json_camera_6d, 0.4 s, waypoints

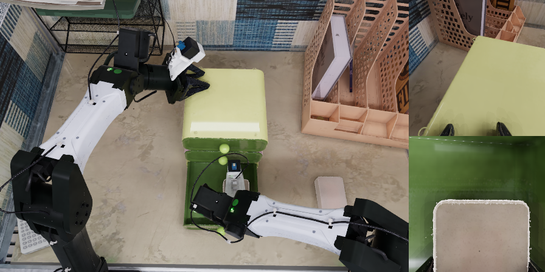R 84 173 833, 10 -2 99, 99 -3 -10, 75. L -7 -136 751, 87 -4 49, 28 86 -42, 35. Camera 858, -1 -43 -90
{"right": {"position": [0.084, 0.173, 0.833], "rotation": [-0.028, -0.999, -0.016, 0.994, -0.026, -0.103], "gripper": 0.075}, "left": {"position": [-0.007, -0.136, 0.751], "rotation": [0.402, -0.503, -0.765, 0.279, 0.863, -0.421], "gripper": 0.035}}

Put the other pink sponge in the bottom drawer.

{"right": {"position": [0.106, 0.138, 0.736], "rotation": [-0.014, -1.000, -0.016, 0.995, -0.012, -0.095], "gripper": 0.076}, "left": {"position": [-0.012, -0.120, 0.775], "rotation": [0.443, -0.574, -0.689, 0.309, 0.819, -0.484], "gripper": 0.036}}
